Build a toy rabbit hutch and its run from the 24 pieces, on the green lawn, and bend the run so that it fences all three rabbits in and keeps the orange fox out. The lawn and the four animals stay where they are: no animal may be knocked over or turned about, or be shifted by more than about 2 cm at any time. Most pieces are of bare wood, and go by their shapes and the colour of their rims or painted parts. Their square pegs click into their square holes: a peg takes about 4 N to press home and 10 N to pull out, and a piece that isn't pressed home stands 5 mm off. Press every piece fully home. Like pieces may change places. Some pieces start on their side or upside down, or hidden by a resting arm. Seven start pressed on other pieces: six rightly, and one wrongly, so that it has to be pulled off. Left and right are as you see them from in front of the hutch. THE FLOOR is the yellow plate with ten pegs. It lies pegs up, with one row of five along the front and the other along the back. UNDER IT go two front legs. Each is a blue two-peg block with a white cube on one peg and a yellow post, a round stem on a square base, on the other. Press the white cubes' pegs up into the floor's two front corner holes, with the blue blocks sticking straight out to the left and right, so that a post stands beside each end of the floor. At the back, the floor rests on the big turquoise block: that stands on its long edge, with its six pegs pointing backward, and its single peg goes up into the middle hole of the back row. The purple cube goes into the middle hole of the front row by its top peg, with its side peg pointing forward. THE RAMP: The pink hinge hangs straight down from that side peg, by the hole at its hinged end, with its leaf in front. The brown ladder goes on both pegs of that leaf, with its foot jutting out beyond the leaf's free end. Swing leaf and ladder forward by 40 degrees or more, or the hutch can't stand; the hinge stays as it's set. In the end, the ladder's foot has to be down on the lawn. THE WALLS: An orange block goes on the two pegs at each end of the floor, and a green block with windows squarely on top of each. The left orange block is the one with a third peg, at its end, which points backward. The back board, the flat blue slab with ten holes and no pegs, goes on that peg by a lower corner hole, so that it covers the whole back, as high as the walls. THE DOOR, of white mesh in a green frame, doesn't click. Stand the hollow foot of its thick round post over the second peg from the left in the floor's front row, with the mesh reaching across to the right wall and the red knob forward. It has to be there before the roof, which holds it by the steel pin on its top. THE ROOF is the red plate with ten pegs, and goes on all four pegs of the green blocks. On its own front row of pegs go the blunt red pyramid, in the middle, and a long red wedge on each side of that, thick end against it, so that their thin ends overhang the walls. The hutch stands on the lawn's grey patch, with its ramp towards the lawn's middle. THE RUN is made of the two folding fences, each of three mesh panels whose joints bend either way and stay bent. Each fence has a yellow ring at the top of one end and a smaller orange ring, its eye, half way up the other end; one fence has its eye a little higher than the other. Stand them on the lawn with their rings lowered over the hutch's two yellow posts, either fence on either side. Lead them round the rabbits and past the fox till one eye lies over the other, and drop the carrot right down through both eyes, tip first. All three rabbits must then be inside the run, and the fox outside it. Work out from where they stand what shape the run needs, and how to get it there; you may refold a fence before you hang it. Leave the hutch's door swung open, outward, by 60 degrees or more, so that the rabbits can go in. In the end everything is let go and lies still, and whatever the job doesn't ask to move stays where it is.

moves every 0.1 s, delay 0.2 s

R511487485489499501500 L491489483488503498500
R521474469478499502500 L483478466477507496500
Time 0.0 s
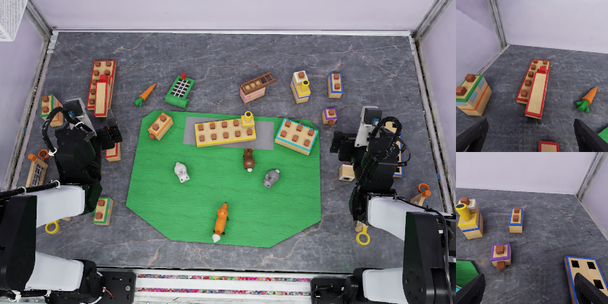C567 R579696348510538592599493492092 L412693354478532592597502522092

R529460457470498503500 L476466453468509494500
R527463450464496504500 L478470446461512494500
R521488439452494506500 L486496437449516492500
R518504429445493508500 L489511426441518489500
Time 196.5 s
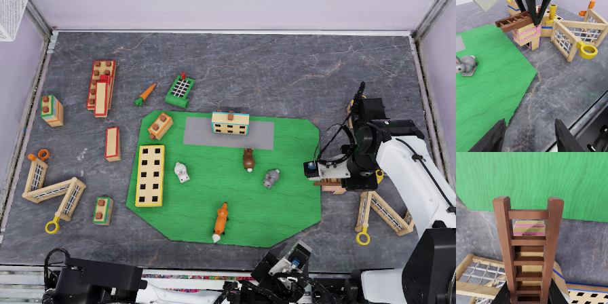C567 R569700312500600500499500600031 L536700270553551568579501438053

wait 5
R500492500
R500482500
R500482501
R500483501
R500486500
R500488499
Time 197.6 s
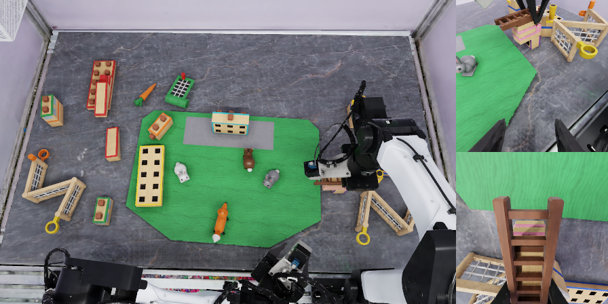C567 R569698313500600500499500600031 L536700270553551568579501438053

R500488500
R500488501
R500489501
R500493500
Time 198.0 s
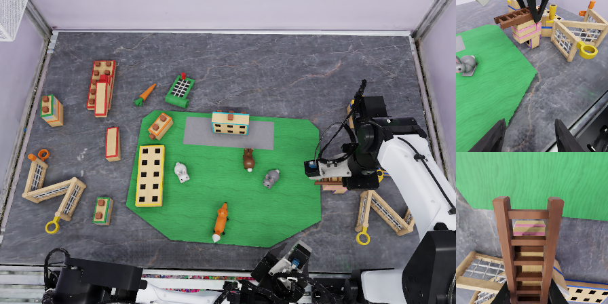C567 R569697312500600500499500600031 L536700270553551568579501438053

R500496498
R500498499
R500498501
hold
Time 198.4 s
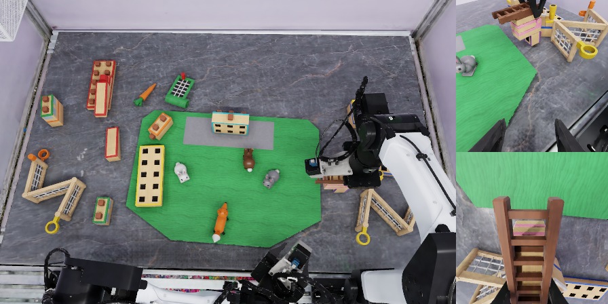C567 R569696312500600499499501600031 L536700270553551568579501438053

hold
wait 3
L484496507495497504500
L468491514490494508500
L452479524482490507500
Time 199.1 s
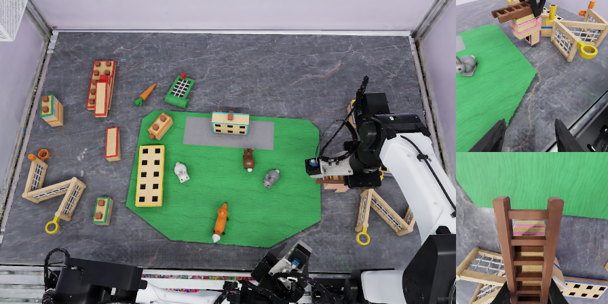C567 R569695312500600499499501600031 L535700270553551568579501438053

L443466533476486504500
L440461539472483499500
L439463538471483497500
R488489506506502501490 L442466534471483495500
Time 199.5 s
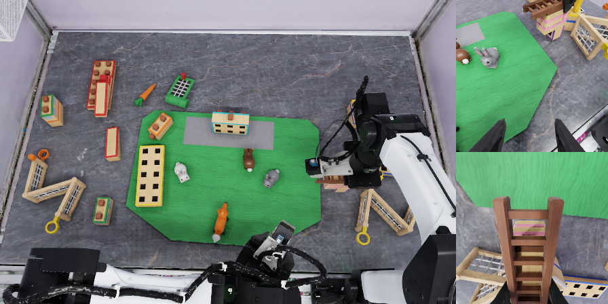C567 R569695312501600499499501600031 L524693278544564563584496446053

R475477512510504503490 L445464532471484492500
R453463525520505507490 L449460532471483488500
R439456535526507510490 L451457532471483485500
R429455540530506515490 L452456531472483483500
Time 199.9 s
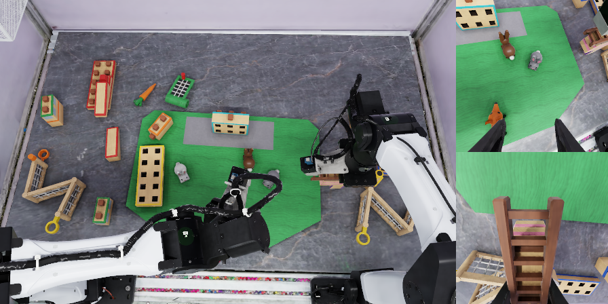C567 R562690316500600509498491600031 L504680295535579550593476472053

R425455545531505518490 L453456530473483482500
R424454548531504521490 L453455530475483480500
R422450551532503523490 L454454530476484478500
R420447551532501526490 L454453531478483476500
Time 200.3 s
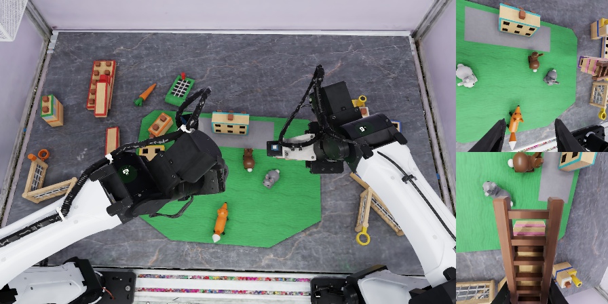C567 R539677326487592536499463593031 L488666311538584538590457504053

R418445552532500529490 L455453532480483475500
R417446551530499531490 L456457535482483475500
R416443551529498534490 L456460537483483474500
R415441547527495536490 L454461541486482474500
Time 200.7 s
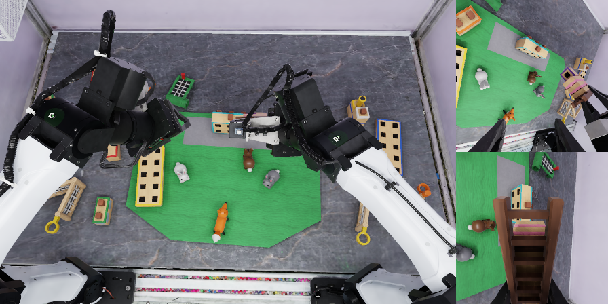C567 R516664337467574559507439579031 L471651328548581535574442534053

R414439543525491539490 L453459544490481474500
R417446537521489537490 L457463540493483478500
R421453532518487535490 L461468535495485481500
R435474525512489528490 L480481526497490485500
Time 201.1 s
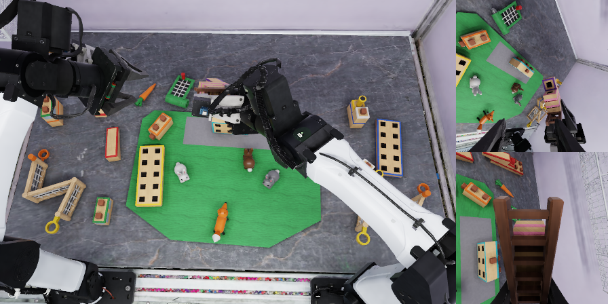C567 R492654350446549569520428567031 L453640346556573540548433556053

R447491519507490522490 L494490520499494488500
R466492512505493516490 L510501519501498491500
R478487508505496512490 L518504524505500493500
R486478505506497511490 L523515522503501496500
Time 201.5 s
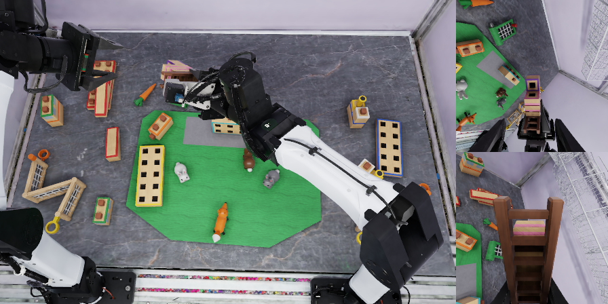C567 R477656356434536565526429566031 L448637354559569543535431563053

R489476504506498510490 L525522518500501497500
R490479504506498509490 L515514514
R491483503505498508490 L505505512
R492485503505498507490 L499498510503498499500
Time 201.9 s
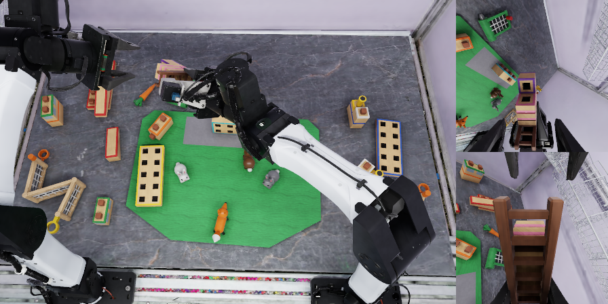C567 R476655357432533565528429565031 L455643356561568540534431564053

R494489503504499505490 L498497508503499499500
R496494503502500503490 L498497506
R498498502 L498498506
L499498505
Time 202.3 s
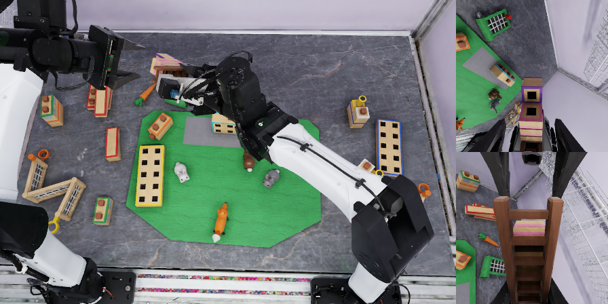C567 R474651358429527565531429563031 L456644358562567541533431564053

L500499504
R501502500 L500499502
R501502500
R501502500 L500498500
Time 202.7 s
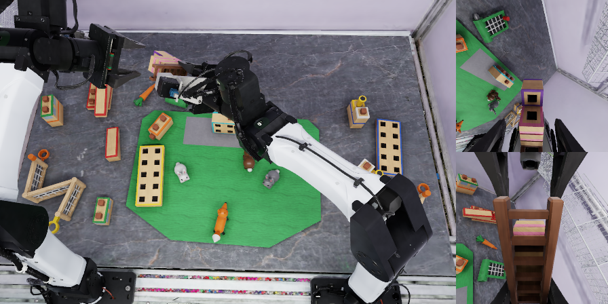C567 R473650358429525566532429562031 L456644359562567542533430563053

R501502500
R501502500
R501502500
R501502500
R501502500
R501502500
R501502500 L504501505502499500500
R501502500 L508503510504499499500
R501502500 L513509514504499499500
L516516515503499499500
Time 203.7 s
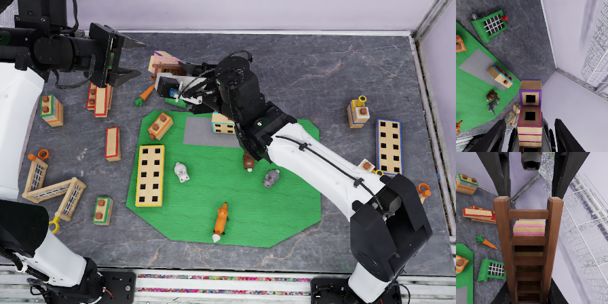C567 R473651358429526566532429562031 L456643360562565543532428562053

L521523514500499500500
L522529514498499501500
L518528512497498502500
L514524510498498502500
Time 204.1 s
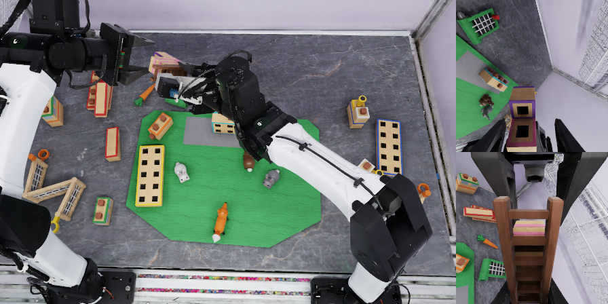C567 R473651358429526565531429563031 L462648364564563544531427561053

L507515507499498502500
L503509504
L501507502
L501507501
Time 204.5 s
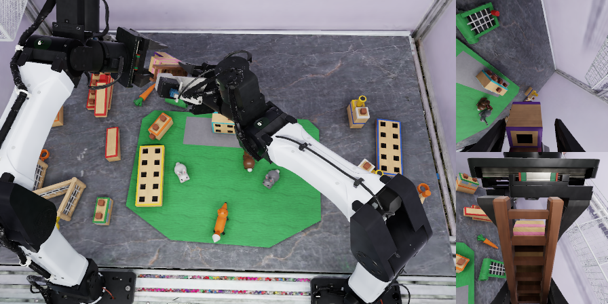C567 R473651358429526565531429563031 L465653366563564543531428562053

L501507500
L501507500
L502507500
L502506499
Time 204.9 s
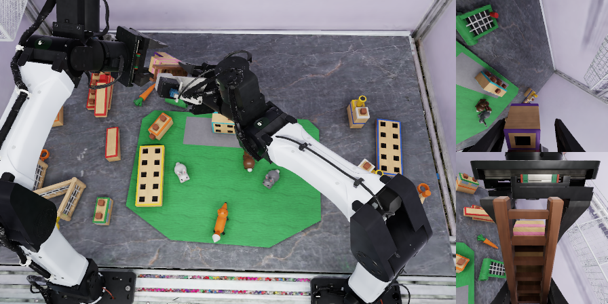C567 R473651358429526565531429563031 L465653366563564544531428562053

L501504500
hold
hold
hold
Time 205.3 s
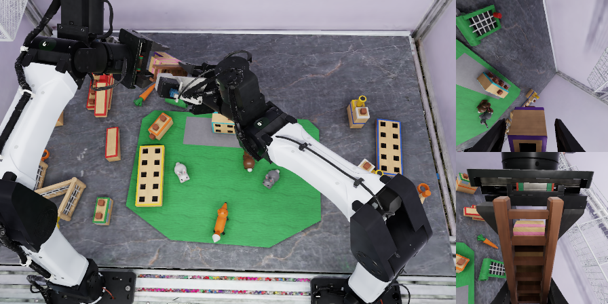C567 R473651358429526565531429563031 L466655366562566543532429563053

hold
L500499500500500500460
L500499500500500500460
L500499500500500500467
L500499500500500500470
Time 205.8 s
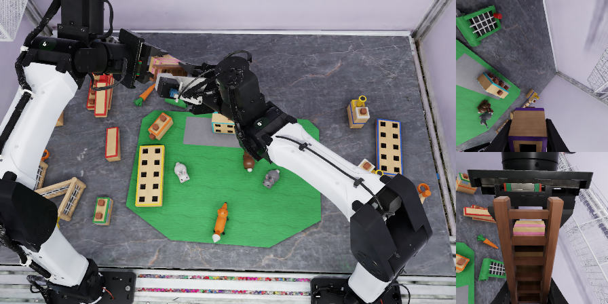C567 R473651358429526565532429563031 L466655366562566543532429563031

L500499500500500500470
L500499500501500500470
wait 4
R499497499502497502490 L501499500500502498490
R498495499504495505490 L503499499499505496490
R497491497506490508490 L505499498497509492490
R495487495509486512490 L509498496496513489490
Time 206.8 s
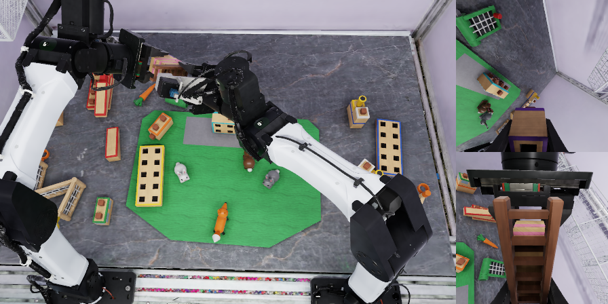C567 R474651358429526566532429563031 L466655366562566543532429563031

R494483492511482514490 L510497494494515486490
R493481491512480516490 L509497492494516486490
R494485492511481516490 L507500492493516487490
R495488493510482515490 L506502491492515487490
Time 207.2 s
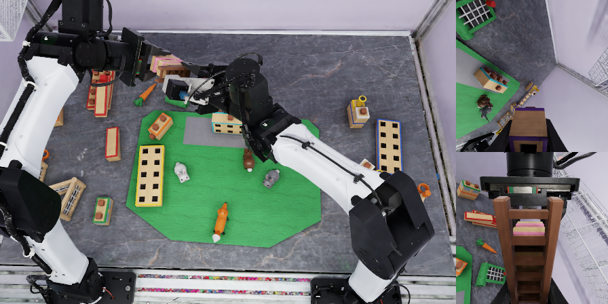C567 R475651358422517560532428562031 L467655367572561534531428562031

R497493495508485513490 L506504492492514489490
R498496496506487512490 L505503493492512490490
R499497497505489510490 L504501494494511491490
R499499496503490508490 L504500495495509492490
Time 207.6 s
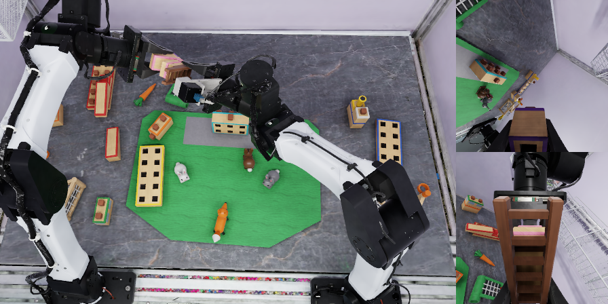C567 R475652359414506551532428562031 L468657368580555523532428562031

R498498495502492506490 L503498493496507494490
R498497495502494505490 L502497492497505495490
R498496494502495504490 L502496492498504496490
R499497495501496503490 L502497493498503497490
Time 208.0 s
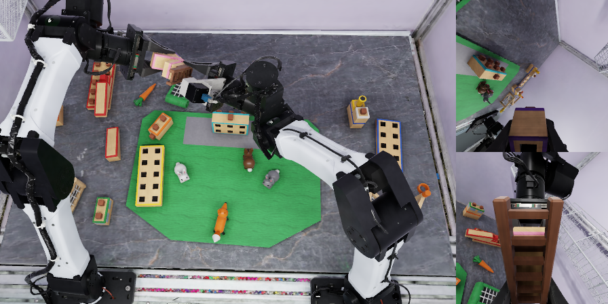C567 R475652360412501547532429562031 L469658369583553517532429562031

R499498496501496503490 L501497494498503497490
R499498496501496502490 L501497494498502497490
R499498497501497502490 L501498495498502498490
L502500497
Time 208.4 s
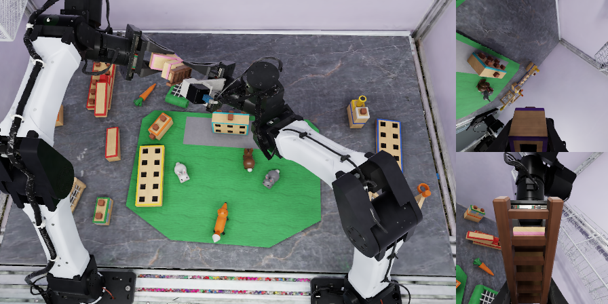C567 R475651359411499545532428562031 L468657368584552516532429562031

hold
hold
R500502501
hold
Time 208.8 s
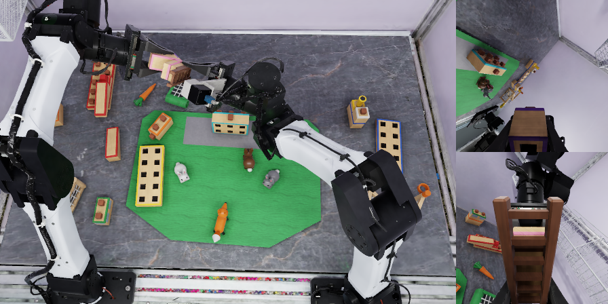C567 R474651358410498543532429563031 L468657367585551515532429563031

hold
R500500500500500500517
R500500500500500500517
R500500500500500500517
R500504501 L500498500
R500506501497501498500 L500496500
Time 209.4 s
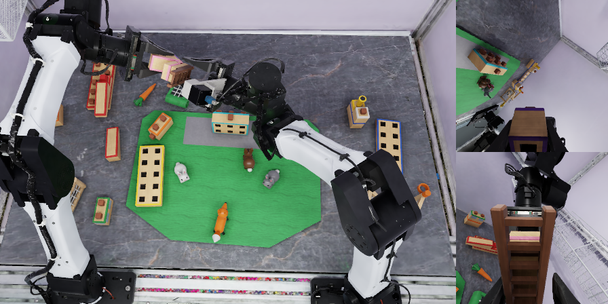C567 R474650358410495542532428561048 L468658367585551513532430564031

R500506501497501498500 L500495500
R500506501497501498500 L500495500
R500505501 L500496500
R500503501 L500496500
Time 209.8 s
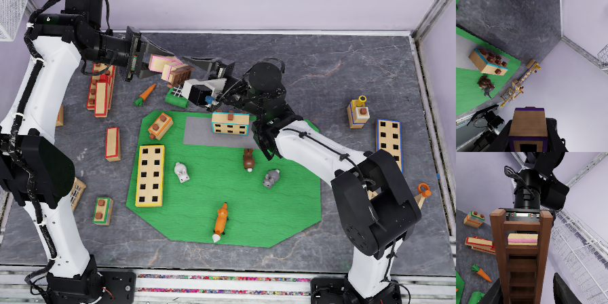C567 R474650358410496542532428562048 L468658367585551513532430564031

L500496500
L500496500
R500498500 L500496500
R511498496 L500496500
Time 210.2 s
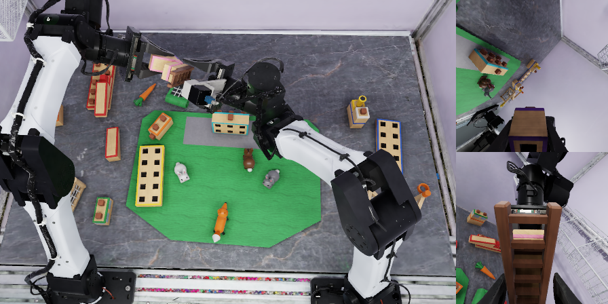C567 R474652358409498542531429563048 L468658367585551513532430564031

R521498492 L500496500
R531498488500501501500 L493508490515510511490
R536490486501502502500 L487519479529520523490
R549499487492511498500 L477532467540532535490
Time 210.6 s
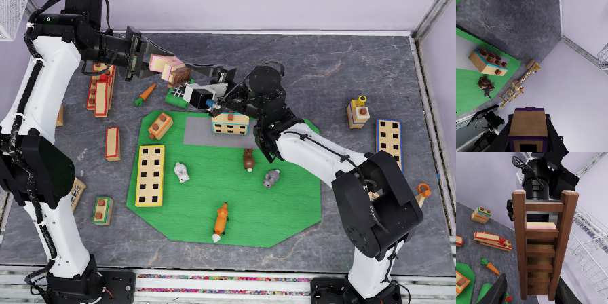C567 R478655356410501543530430565048 L469658367584552514534429561031

R558509489483519494500 L471539458545541543490
R572519484473526491500 L469540455543549545490
R582528481466531489500 L468542453538553545490
R588535476463533489500 L468542453532556543490
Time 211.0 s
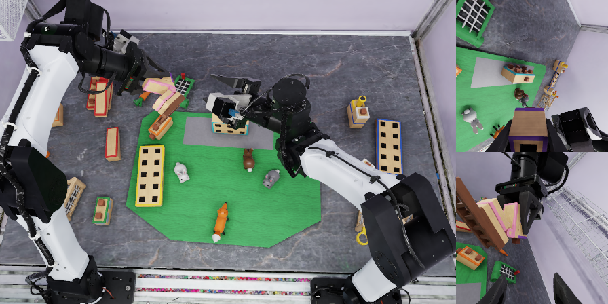C567 R491657351415509552535436568048 L463665358572568513565427522031

R588539472461533490500 L468543452528558542490
R586538469462532491500 L468540453523561541490
R585537466462531493500 L467537454520563540490
R583533465464531494500 L469535456516563537490
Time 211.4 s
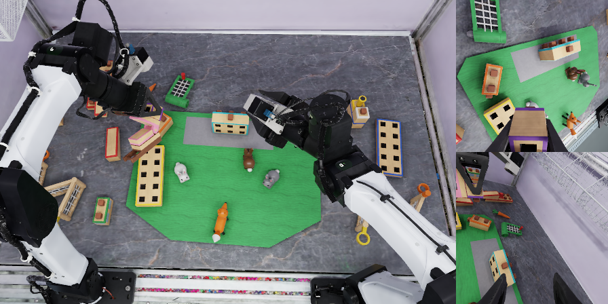C567 R519660341438536570556457571048 L455678341545589508581463454031

R582530464466531495500 L470535455512563535490
R579524466468531497500 L474532460508558530490
R578515468470531499500 L477529464505553526490
R576508470472531501500 L480524472502542521490
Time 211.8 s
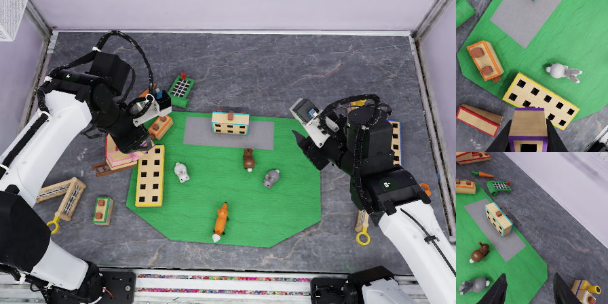C567 R544667331464561571576475560048 L449688327519598503544494411031

R574506470473530502500 L483521475500533518490
R571506470474529503500 L486521485500521513490
R569507472474528504500 L488522491499513509490
R566508477477526505500 L489517496499507506490
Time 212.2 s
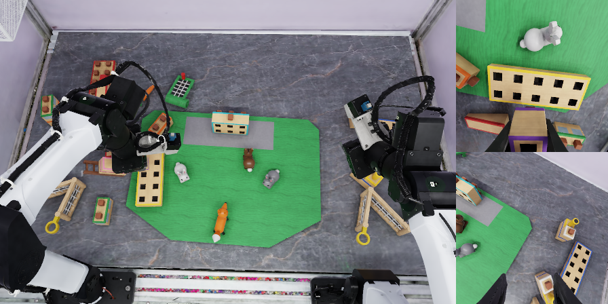C567 R567667325484575564592487537048 L446693320506600501513501401031

R563506481479524505500 L491511498499504505490
R553504485484519504500 L491508497499502505490
R545501489488514503500 L491507495498502505490
R525501492493507502500 L491507493497502505490
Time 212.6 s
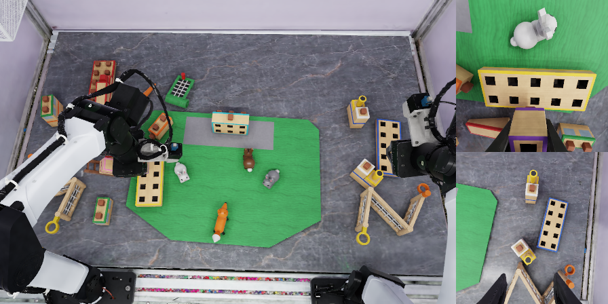C567 R590669319499588548600498507048 L446696320504600503506503400031

R511499494496502501500 L491507493497501505490
R501499496 L492506493497501504490
R499497498 L494504495497501503490
R500497499 L496502496498500502490
